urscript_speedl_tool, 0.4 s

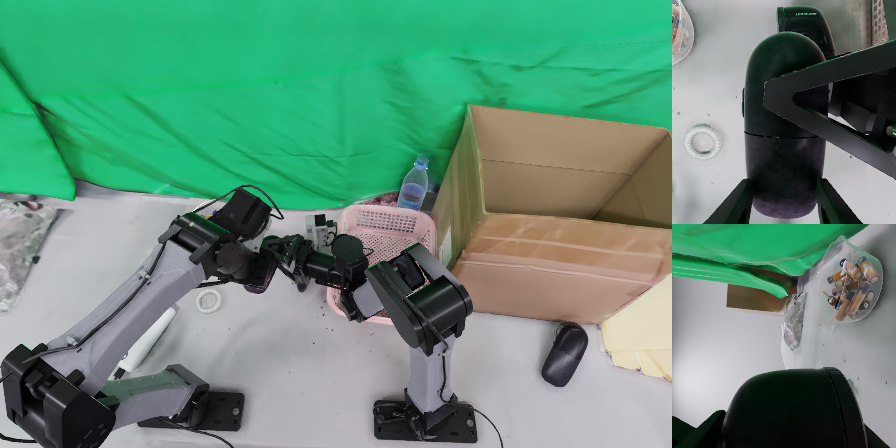R -119 743 412, -94 6 33, 9 99 10, 76. L -141 704 346, 13 95 27, 97 -6 -25, 45. Camera 877, 2 84 55, 100 -2 0

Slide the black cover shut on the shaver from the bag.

speedl(in_tool([0.004, 0.003, 0.000, 0.00, 0.00, 0.00]), a=5) # right
rq_move(155) # right
speedl(in_tool([-0.001, 0.001, -0.001, -0.02, 0.01, 0.01]), a=5) # left
rq_move(62) # left
